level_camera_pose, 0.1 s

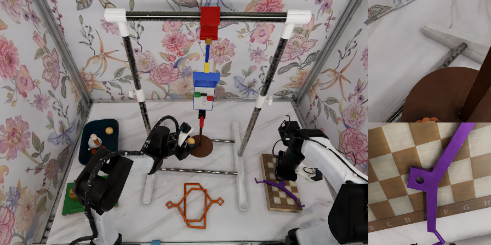R 356 778 377, 0 100 -1, -35 0 -94, 25. L 26 774 531, 75 39 54, 59 -1 -81, 50. Camera 887, 0 77 64, 100 0 0
R589695344500600499465500406025 L507693383575539554559499419050

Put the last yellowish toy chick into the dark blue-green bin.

R589695344500600499465500406026 L507693383575539554559499419048
